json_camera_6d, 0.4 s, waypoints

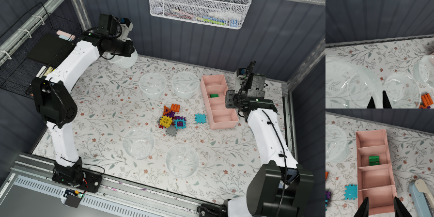R 289 -49 812, 4 -20 98, 100 1 -4, 35. L -139 -264 889, 41 -15 90, 89 28 -36, 8. Camera 864, 0 -53 -85
{"right": {"position": [0.289, -0.049, 0.812], "rotation": [-0.002, -0.980, -0.197, 0.999, 0.007, -0.042], "gripper": 0.035}, "left": {"position": [-0.139, -0.264, 0.889], "rotation": [0.194, -0.949, -0.249, 0.890, 0.277, -0.362], "gripper": 0.008}}

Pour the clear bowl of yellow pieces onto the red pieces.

{"right": {"position": [0.288, -0.049, 0.812], "rotation": [0.000, -0.981, -0.194, 0.999, 0.008, -0.040], "gripper": 0.036}, "left": {"position": [-0.171, -0.257, 0.955], "rotation": [0.409, -0.899, -0.158, 0.887, 0.432, -0.161], "gripper": 0.005}}
